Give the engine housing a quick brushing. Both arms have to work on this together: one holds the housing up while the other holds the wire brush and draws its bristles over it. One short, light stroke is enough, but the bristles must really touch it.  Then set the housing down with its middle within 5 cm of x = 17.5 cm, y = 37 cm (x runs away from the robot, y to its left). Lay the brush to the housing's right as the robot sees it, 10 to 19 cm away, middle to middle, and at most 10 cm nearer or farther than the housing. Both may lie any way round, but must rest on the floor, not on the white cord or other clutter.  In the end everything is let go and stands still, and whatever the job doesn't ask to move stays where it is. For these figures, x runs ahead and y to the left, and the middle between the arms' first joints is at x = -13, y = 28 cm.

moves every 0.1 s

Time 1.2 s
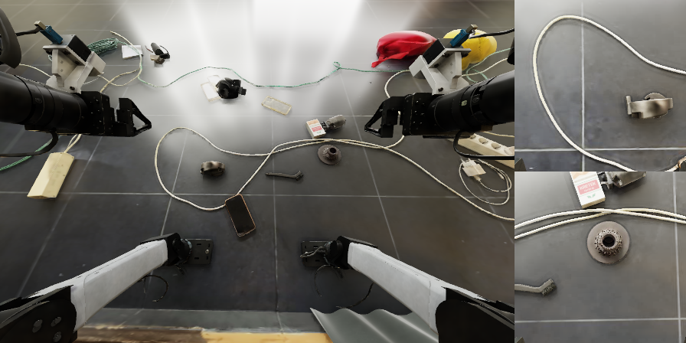C568 R576566303500588548600501499095 L429565304503588547600499496095

R493504500499496500460 L502504500500504500488
R487508500497492500460 L504507501500508499488
R469519500493480499479 L510519501500521498493
R455529500490469498500 L515525503501532497500
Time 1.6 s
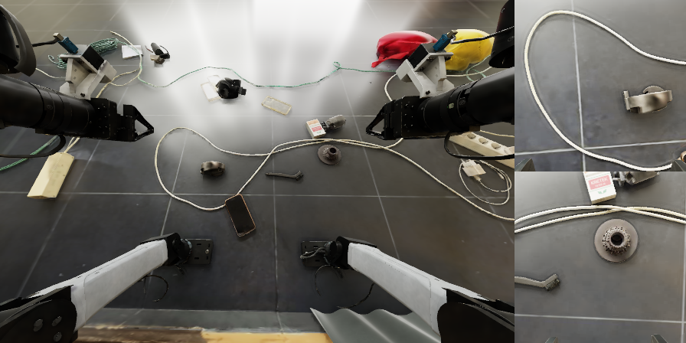C568 R573567304497589546600501505056 L430569304506589544599499490083

R442542500486458496500 L519535504501543496500
R437549499483451495500 L524538505503552495500
R437553499484448493500 L526544506503557494500
R441554500486446491500 L526548506502560493500
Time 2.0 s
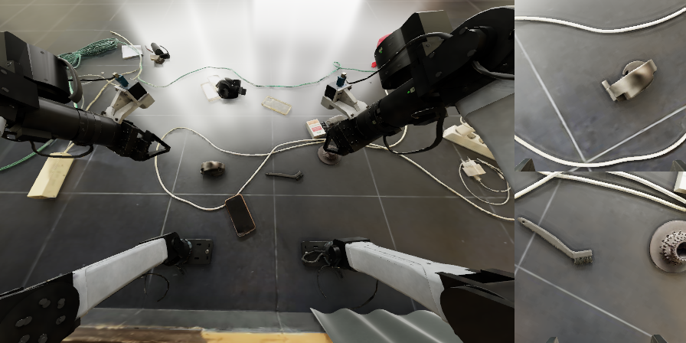C568 R551584304485596522583500556056 L435585304529591530583492444083

R447556499488446489500 L524550505503560493500
R452557502491445488500 L523551502503560493500
R461555502494449487500 L520549499502556493500
R468552503496452487500 L519546498502553493500
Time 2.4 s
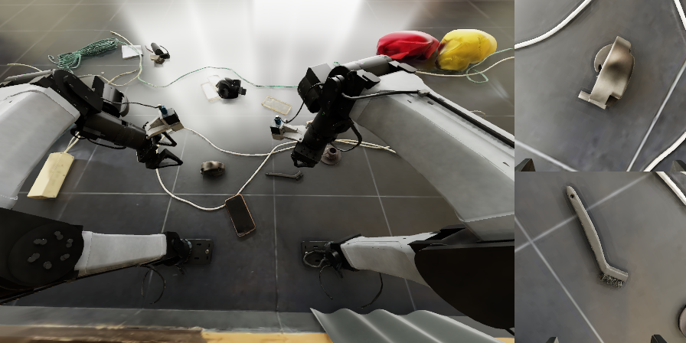C568 R533603304491600502542502591056 L439603307543590506541486410083

R480538503499463490500 L516533497502541493500
R488527503500473492500 L513522495502531494500
R496514502500484495500 L509508494502518495500
R499507501500491497500 L508501494501511496500
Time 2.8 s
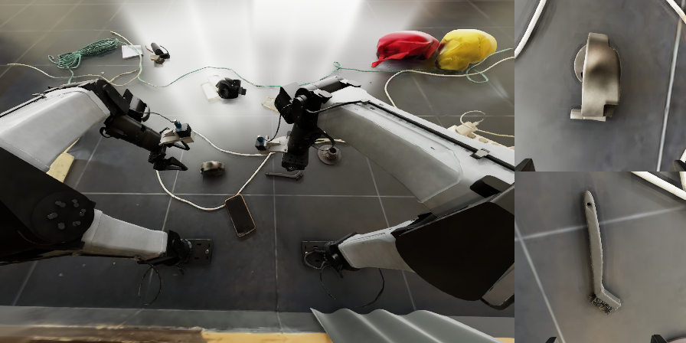C568 R528610305497600501517499598056 L441611307545589495513487402083

R500505498499495498500 L507499494500506496500
R501505497498497498500 L507499494498503496500
R501505495497497499500 L506499494497502496500
R501505494497498499500 L506499493497501496500
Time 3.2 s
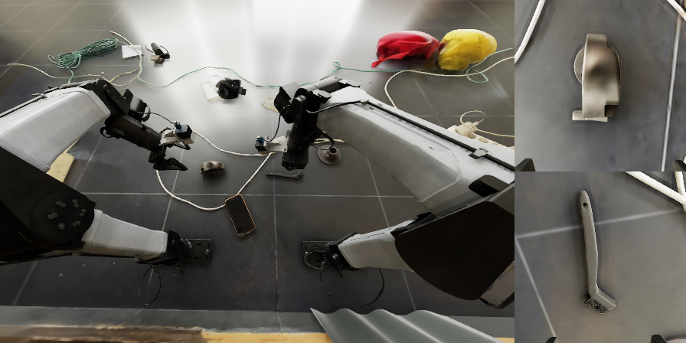C568 R528610306498600502515498599056 L441611307545589495510489401083

R501505494497498499500 L506499493497501496500
R500504494497498499500 L506499493497501496500
R500504494497498499500 L506499493497501496500
R500503494497498499500 L506499493496501496500
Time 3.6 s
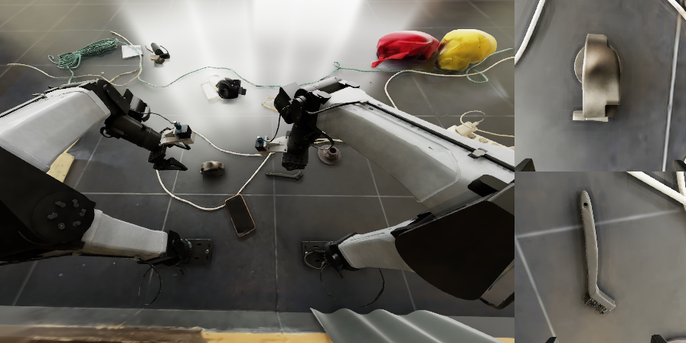C568 R528611306498600502515498599056 L441611307545589495509490401083

R500504494497498499500 L506499493496500496500
R500504494497498499500 L506499493496500496500
R500504494497498499500 L506499493496500496500
R500504494497499499500 L506499493496500496500
R501504494497499499500 L506499493496500496500
R501503495497499499500 L506499493496500496500
R501503495497499499500 L506499493496500496500
R501503495497499499500 L506499494497500497500
R501503495497499499500 L505499495497500497500
R501503495497499499500 L503499496
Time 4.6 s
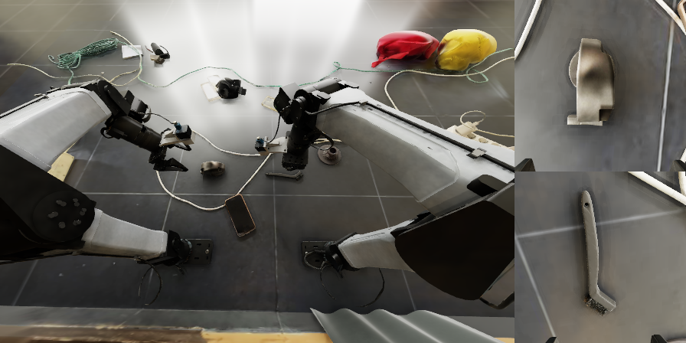C568 R528611306498600502514498599056 L442611306547588493509487401083

R500503496 L503499497
R500502496 L502499498
R500501497 L502500498
R500500497 L501500499
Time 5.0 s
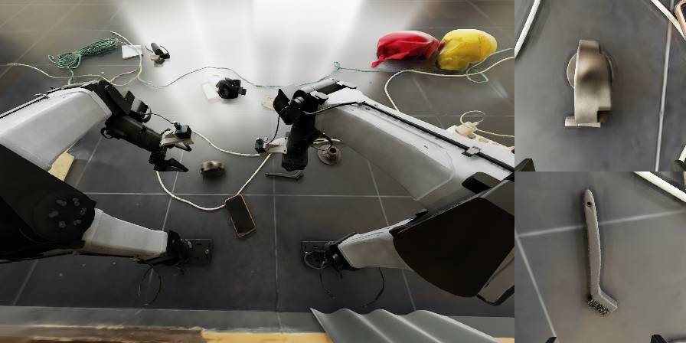C568 R528611306498600501514499599056 L442611306548588492509487401083

R500500498
R493507498499500499500 L507507501
R487514498499500497500 L514514503
R483530498499500495500 L523527506
R484542500499501493500 L528536510501500500500
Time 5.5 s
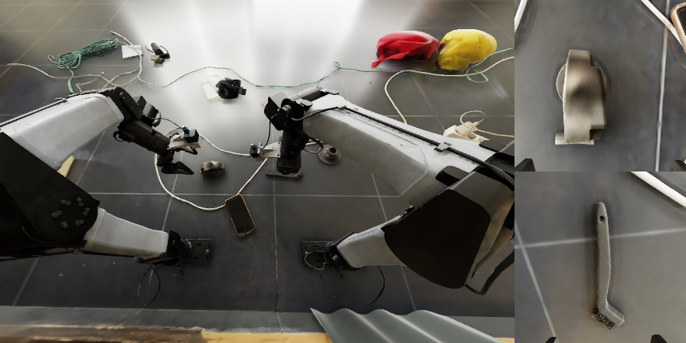C568 R524617304502600498510502599056 L448616305548587488506483402083

R491547502500502492500 L527540512503499501500
R497547506501503492500 L525540514504498501500
R501537507503503494500 L519533515505497501500
R502529508504503495500 L515526515506496500500
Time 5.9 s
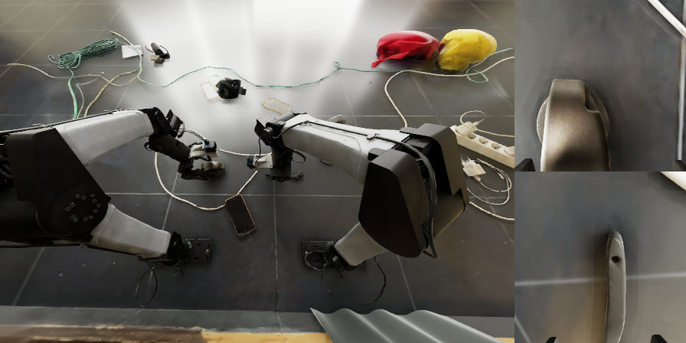C568 R523632303511599495510504599056 L456629304547587486504482402083

R501520508504503497500 L510519514506496500500
R500515507504503499500 L508514512505497500500
R500512505503502500500 L506510511504497500500
R501511503502502500500 L505507510503498500500
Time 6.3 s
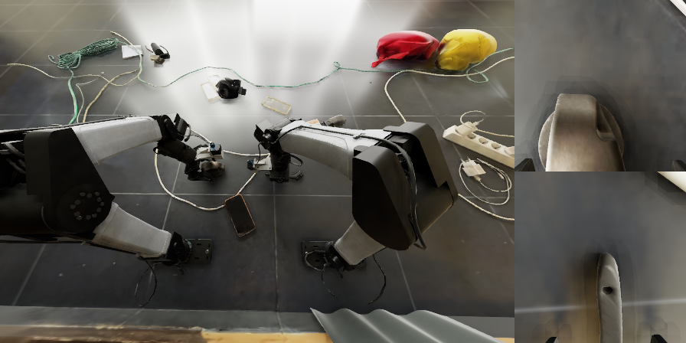C568 R523637304512599497511502599056 L458633305547587489506484401083

R500509503 L503505508503498499500
R501508503 L502505507503498499500
R501507502501502499460 L502504505502498499460
R501508501501502499460 L501502505502498500460
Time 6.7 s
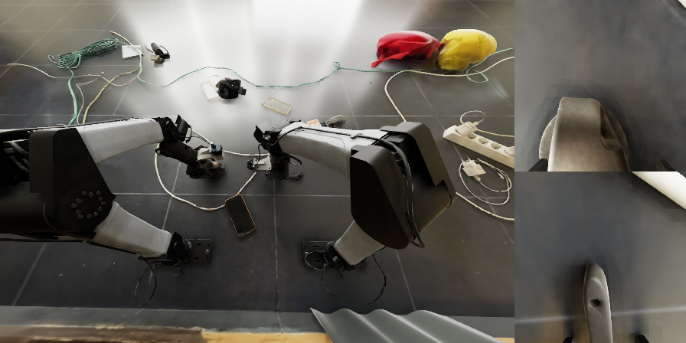C568 R523638305512599499510500599027 L458634306548587490506485401055

R502507499500502499464 L501501506502499500460
R502507498499502499484 L501501505502499500460
R502507498499502499489 L501501504501499500464
R502507497499502499489 L501501504501499500464
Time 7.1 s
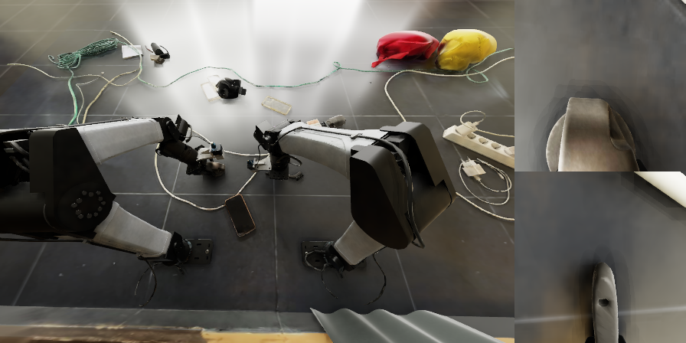C568 R523638305512599499510500599013 L458635306548587490507485401037

R502502498499502499489 L501497504501499500464
R502497498 L501493504
R502486498499503499490 L501484503
R501474499499504500490 L502475503
R500461500500510500490 L503465502
R498452503501516500490 L505456502503500500490
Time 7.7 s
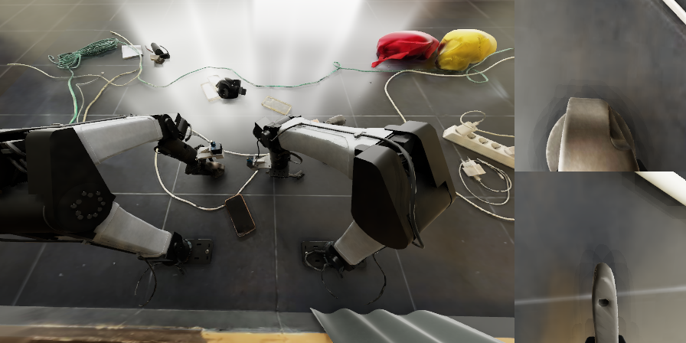C568 R523633305513599497514501599013 L459631305548587488506483402037

R497449502501528501490 L507452499504500500490
R496448500501537501490 L509453495504501500490
R496457497500548501490 L511461491503501500490
R495467496499557500490 L512468489
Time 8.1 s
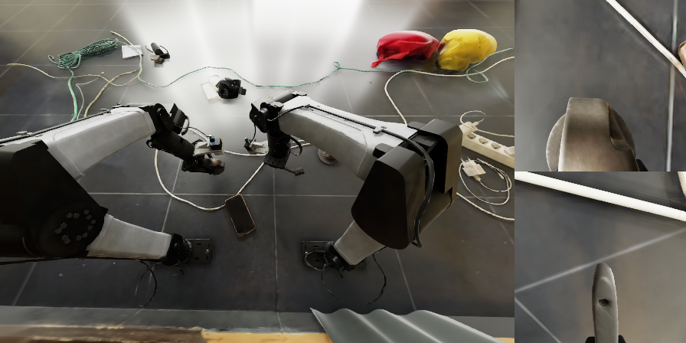C568 R520620308510599497544498590013 L461622303547587488504484401037

R495480495497563500490 L513476490502501500490
R494491497496566500490 L513481491503501500490
R492498497496568500490 L514486492503501499490
R490498499497569500490 L514488492503501499490
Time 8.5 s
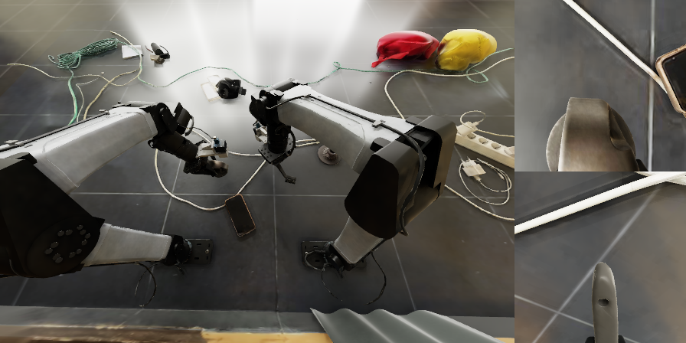C568 R519618307507599490587499549013 L466619299546587485501483401037

R486496501499569500490 L514489493503501499490
R484494504500569500490 L515489495504501499490
R483495505500569500490 L516489497505500499490
R482496506500569501490 L516489499505500499490
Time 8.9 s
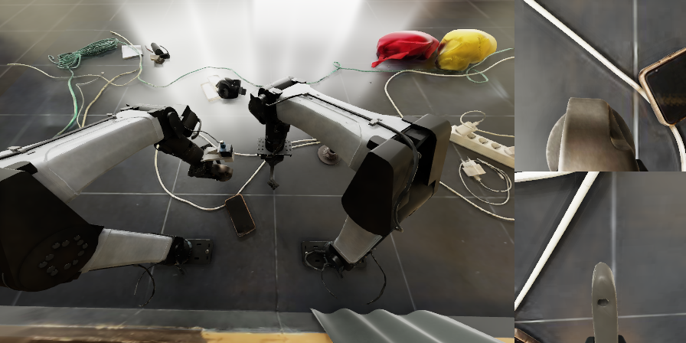C568 R516617305501599488599498488013 L470619296545587482497481402037

R481497507500564501490 L516489502505500498490
R481497507501559501490 L515490504506500498490
R482497506501548501490 L513490506506499498490
R483497505501539501490 L513490506506499498490
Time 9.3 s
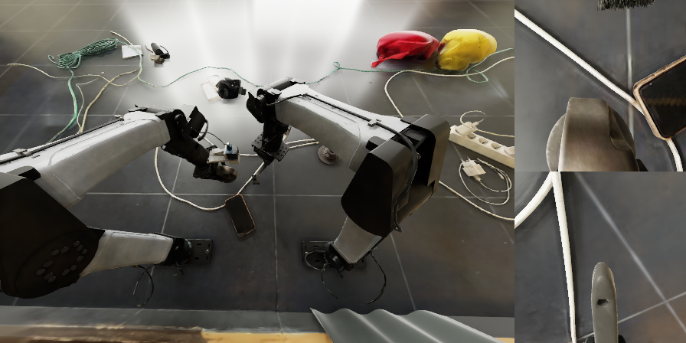C568 R512617306496599489583498444013 L473619295545588481496481402037

R487497504501527501490 L510490507506499498490
R491497504501518501490 L508489507506499498490
R495497504501511500490 L505489507506498498490
R497497503501507500490 L504489507506498498490
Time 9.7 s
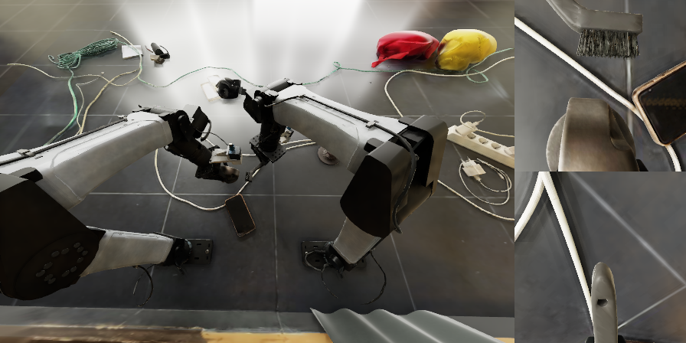C568 R508617305493599490569497428013 L475619294544588481496481402037

R497497503501504501490 L504489508506498498490
R497497503502503501490 L504489507506499498490
R497497503502503501490 L504489507506499498490
R498497503 L503489507506499498490
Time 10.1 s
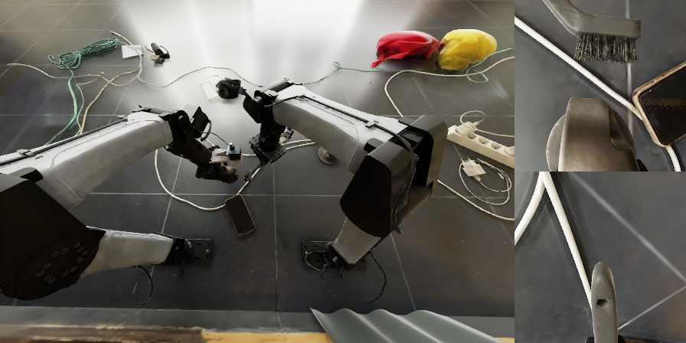C568 R508617305493599490568498427013 L475619294544588481496481402037

R498497502 L503489507506499498490
R499497502 L503489507506499498490
R499497502 L503489507506499498490
R499497501 L503489507506499498490
R499497502 L503490507505499498490
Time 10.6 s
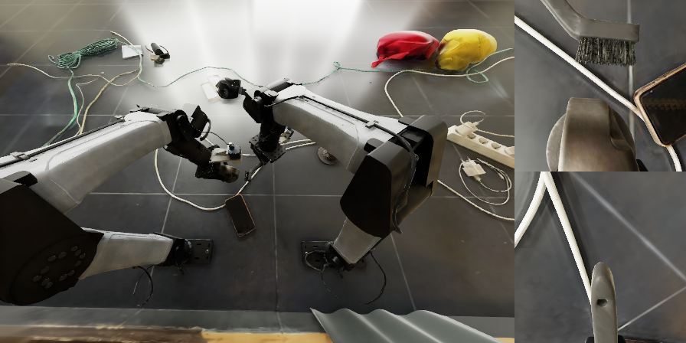C568 R508617306493599490568498427013 L475618295545588483496483401037

R499497501 L503493506504499498490
R499497501 L503496505503500498490
R499497501 L502496505
R499497501 L502497504
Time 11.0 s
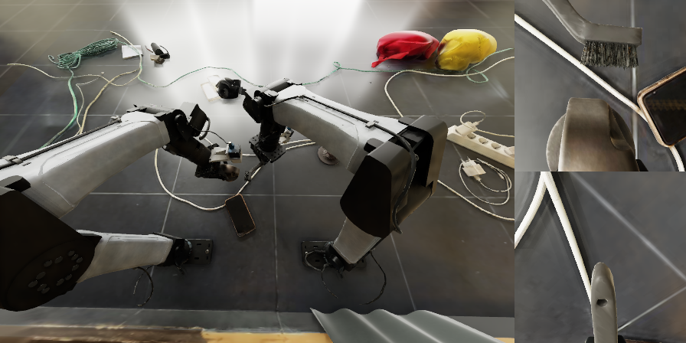C568 R508617306492599491568498427013 L476617296545588485496485401037

R499497501 L502496503
R499497501 L502496503
R499497501 L502496503
R499497501 L502497503
R499497501 L502497503
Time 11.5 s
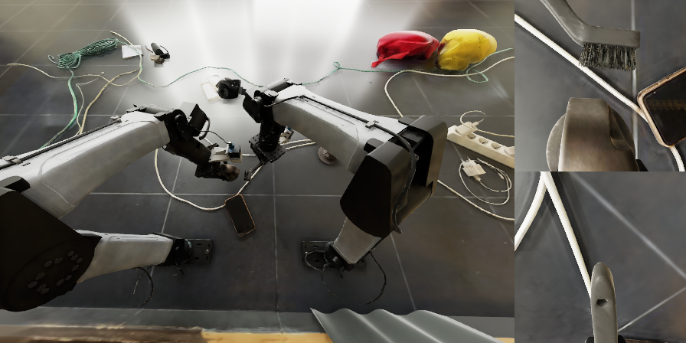C568 R508617306492599491567498426013 L476617296545588485496485401037

R499497501 L502497503
R500497501 L502497503
R500497501 L502497503
R500497501 L502497503
R500497501 L502497503
R497497500 L502497503
R494497500 L502497502
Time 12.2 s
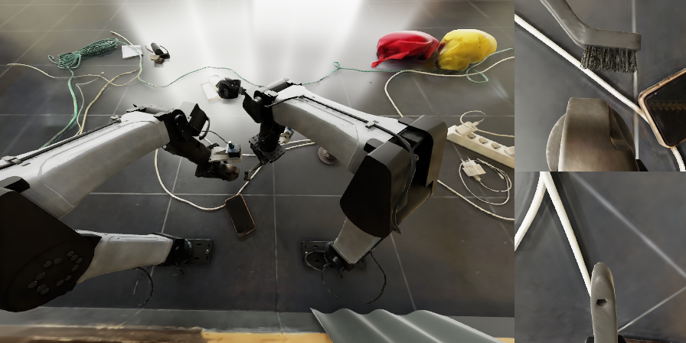C568 R508617306492599491567498426013 L476617296546588485496486401037

R493498500 L502497502
R491498500 L501498502
R490498502 L501498502
R491498503 L501498502
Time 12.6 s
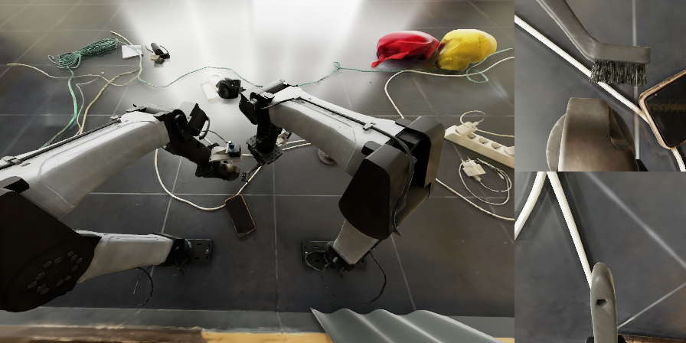C568 R505617305492599491567499426013 L476617296546588486496486401037

R491499504 L501498502
R491501503 L500498502
R492502503 L500498501
R491503503 L500498501
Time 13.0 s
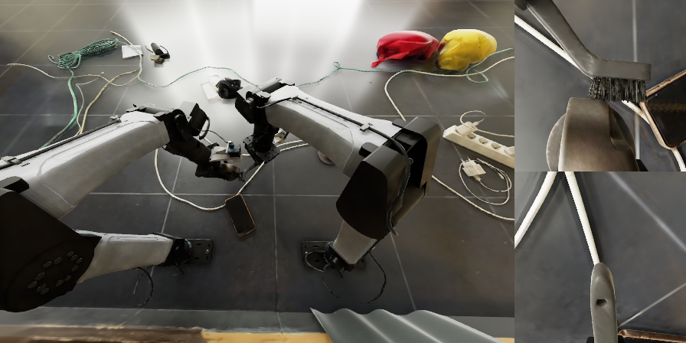C568 R503616305491599492567500426013 L476617296546587486496486401037

R491503503 L501498501
R490502503 L501498501
R488503502 L501498501
R486502503 L501498501
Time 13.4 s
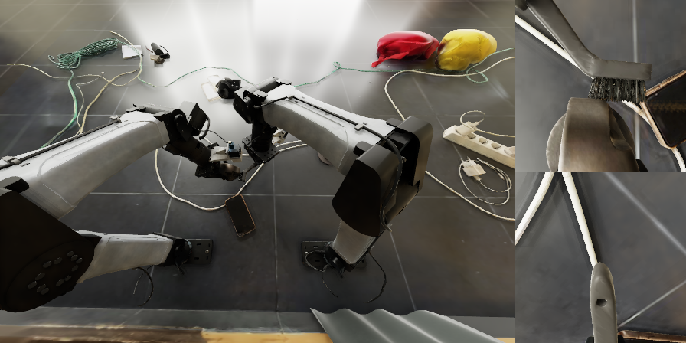C568 R503616305494599491567497426013 L476617296546588486496486401037

R485503503 L501498501
R500500500500500500490 L501498501
L502498501
L502498502
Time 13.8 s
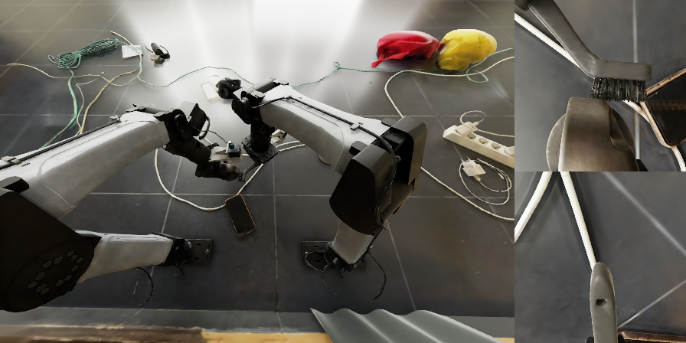C568 R503616305496599491567496426013 L476617296546588486496486401037

L502498502
R499498501 L501498501
R499498501 L501498501
R492498505 L501498501
R486497508 L502498501
R485497516 L502498501
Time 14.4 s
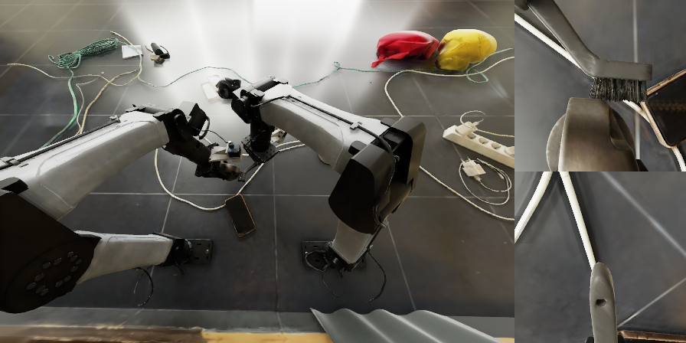C568 R503616305496599491567496426013 L476617296546588486496486401037

R484499523 L501499501
R485502529
R486502534502500504490 L503500498
R487502537503501505490 L504499496
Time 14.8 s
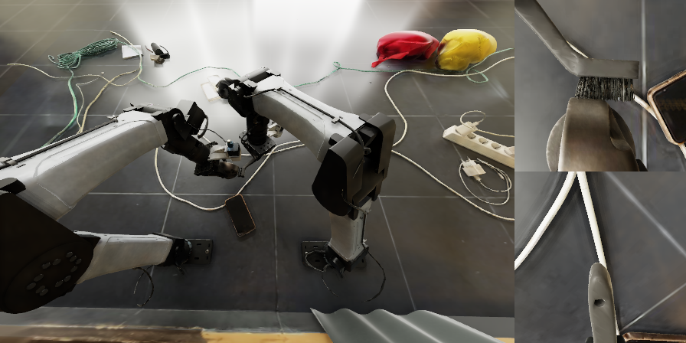C568 R502615310500599488568491427013 L475617298545589489498488401037

R488502537503501505490 L505499495497501498490
R491503533503501505490 L505498495497501498490
R494504528502501504490 L506498495497501498490
R504505520501501504490 L506499494497501498490
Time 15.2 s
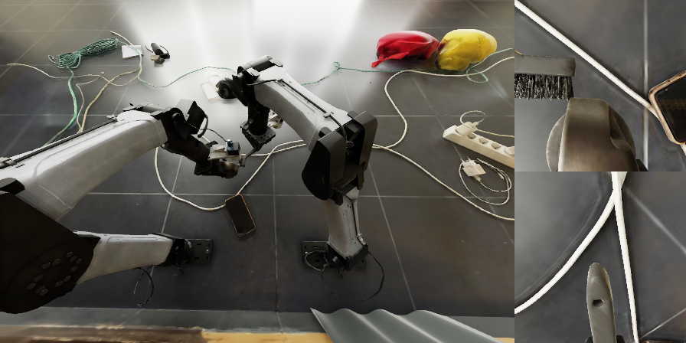C568 R502615318498599490567494426013 L475617298545589489498489401037

R515505514501501504490 L505499493497502498490
R526507502 L503502500
R531505497 L501504506
R527500488503498502490 L502509514
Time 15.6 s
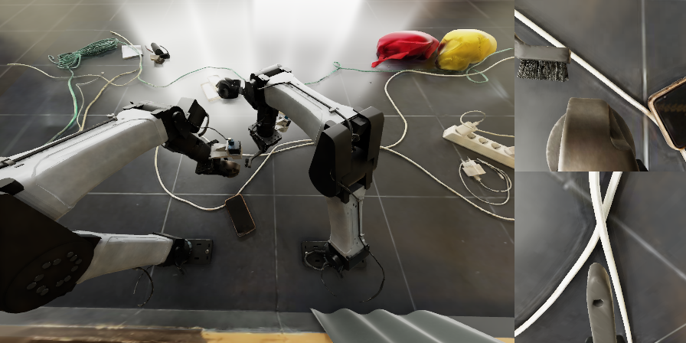C568 R507620320497599486565492424013 L476615298547588489497489401037

R522499481505497503490 L502516519497500501490
R515499485505497503490 L501517514496500501490
R510506486506498504490 L500520515497501501490
R508514485506498504490 L500521517
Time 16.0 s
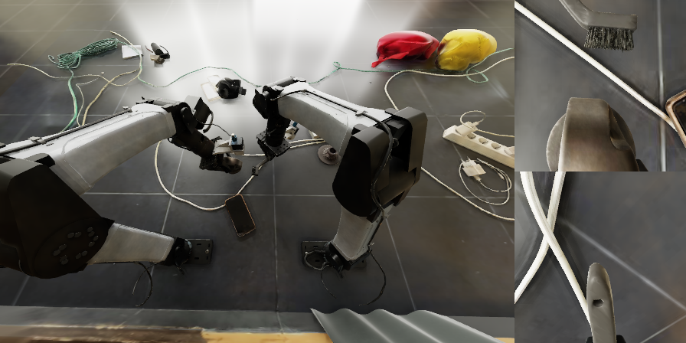C568 R515623311495599488566494425012 L478618304547587487496487401037

R508514484504498503490 L500520515
R505514488505498503490 L499523514
R502517491506498504490 L498525513
R502520491505499503490 L498528513
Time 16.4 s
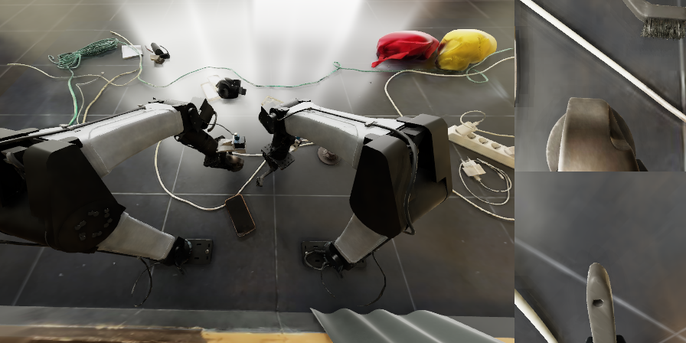C568 R518630303494599488566494425012 L478623307547587487495487401037

R501519494504499503490 L498531511
R497513501505499503490 L498528508
R496509503505498503490 L497526505
R496505504504498503490 L496524500
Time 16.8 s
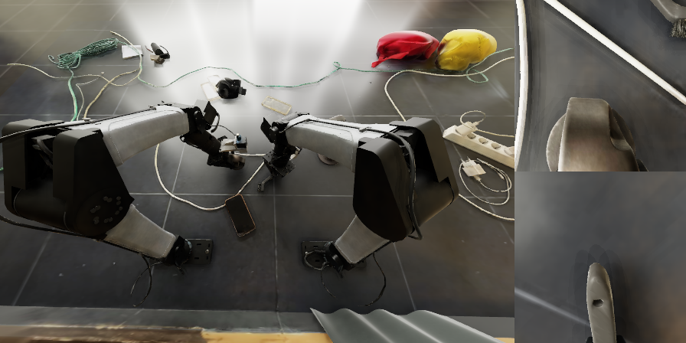C568 R519636301494599489566496425012 L479628311547587488495489401037

R496504504503498502490 L495524497497499501490
R497503503503499501490 L495525494496499501490
R498504502 L495525494495500501490
R499503500501499500529 L495522494495500502534
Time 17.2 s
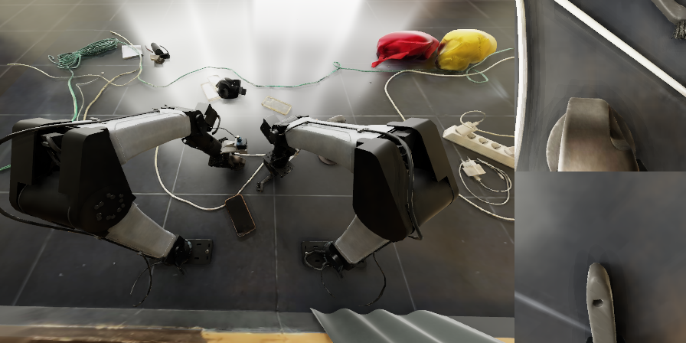C568 R519638302492599491566499425015 L479631312547587489495490401038

R499501500500499500529 L495519494495500502534
R500501499500499500522 L495516494496499502530
L494517493496499502500
R500501498 L493517493495499503500
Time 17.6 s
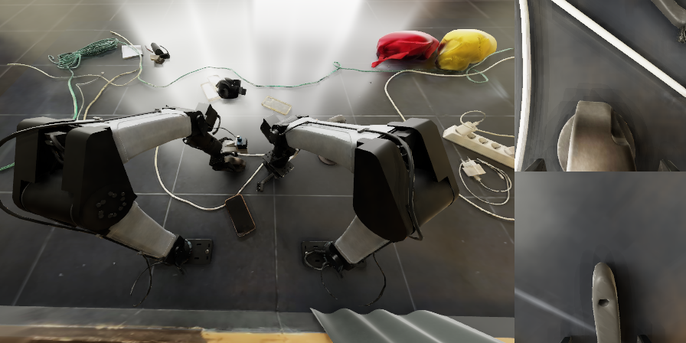C568 R518638303491599492566500425040 L480631312549587490495491401069

R501501498 L492518491495499504500
L492518491494499504500
R502491499 L487509492494500504500
R503481500 L482500493494499504500
R505462502 L472483496494500504500
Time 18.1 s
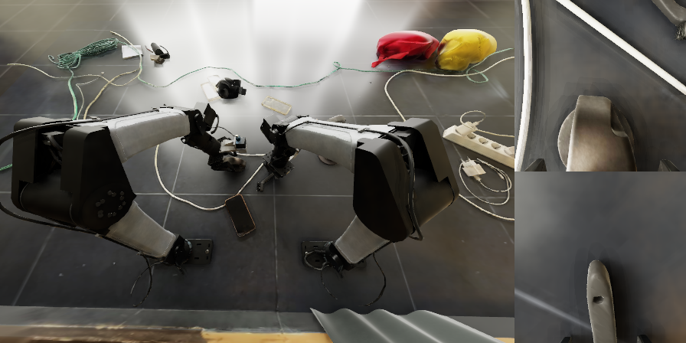C568 R518636302492599491566499425040 L478629313549586489496490401069

R506443505 L466469498495500504500
R507431506 L463458498496501504500
R511430502 L463455493495502504500
R514441497497498498500 L467461488493502504500
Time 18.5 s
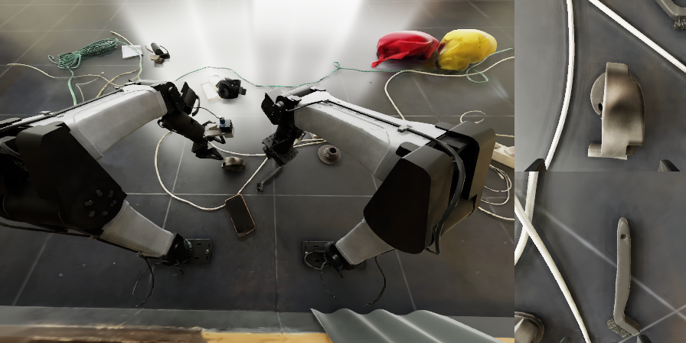C568 R518617307489599496566504425040 L469614318550586494498494400069

R515452492495498497500 L470470484491502504500
R513470490495498497500 L479487481490502504500
R511484490495498497500 L486499481490503504500
R509493491496498498500 L491508483491502504500
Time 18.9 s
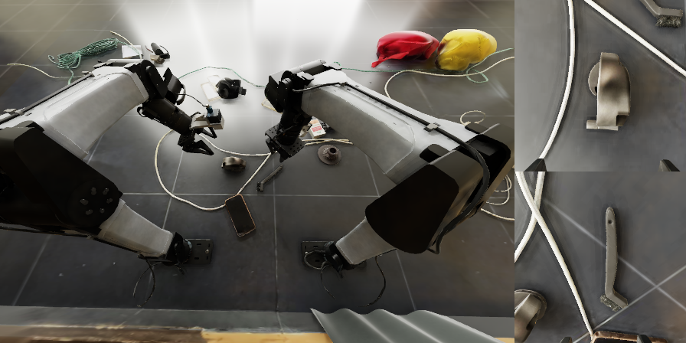C568 R520608306491599493566501425040 L464606317550586491497492400069

R506495495 L492509487493502504500
R505495498 L492510490494501504500
R504495500 L493510491494501504500
R504495500 L493510492494501504500
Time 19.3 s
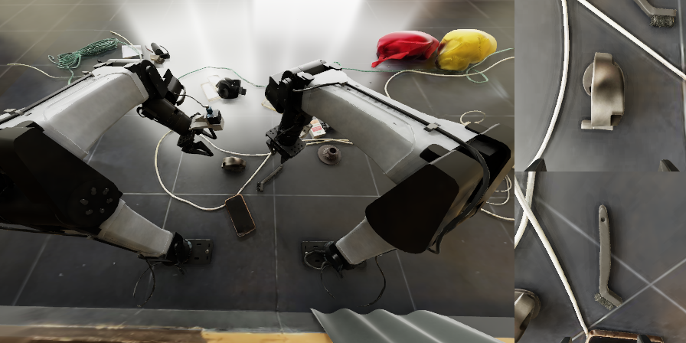C568 R520608305491599491567499426040 L464606316550586490496491400069

R504495500 L492510492494501504500
R504495500 L492510492495500504500
R504495500 L493510493495500504500
R504495500 L493510493495500504500
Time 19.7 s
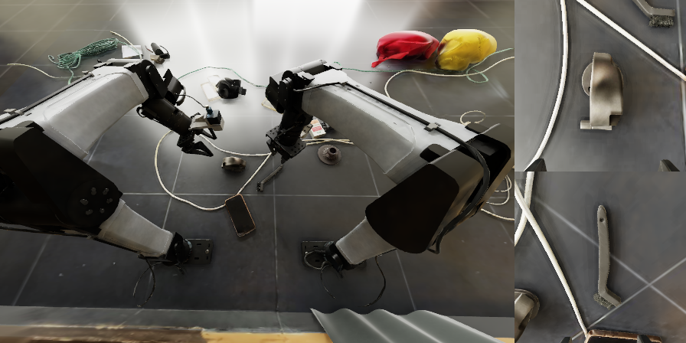C568 R521608305491599491567499426040 L464606316550586490496491401069

R503495500 L493510493495500504500
R501496501 L493510493495500504500
R500497501 L493510493495500504500
R500498501 L493510493495500504500
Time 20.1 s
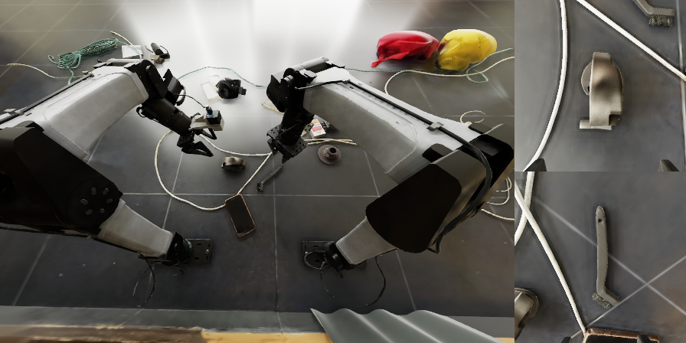C568 R521608305491599491567499426040 L464606316549586490496490401069

L493509494495500504500
L494509494496500503500
L496508496496500502500
L497507497497500502500
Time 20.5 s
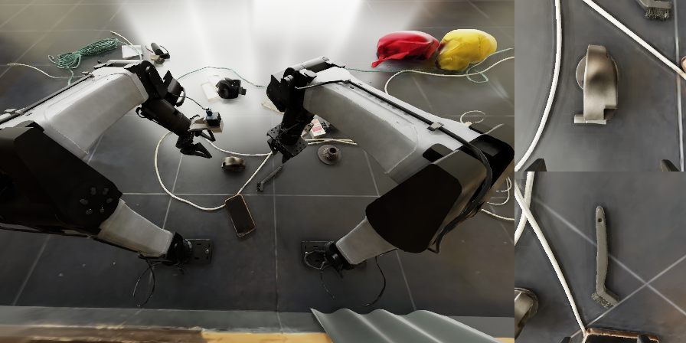C568 R521607305491599491568499426040 L463607315547587488496488401069

L498506498
L498506498
L499506498
L499505498
L499505498
L499505498
L499505499
L499505499
L499505499
L500505499
L500505499
L500505499
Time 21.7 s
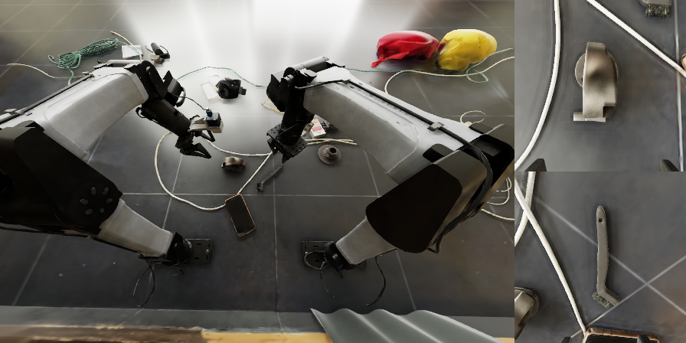C568 R521607305491599491568499426040 L463607315547588488496488401069

L500505499
L500505499
L500504499
L500502499
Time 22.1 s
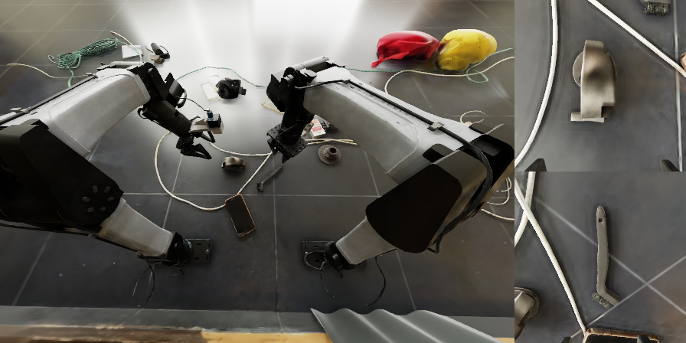C568 R521607305491599491568499426040 L462608314546588486496487401069

done
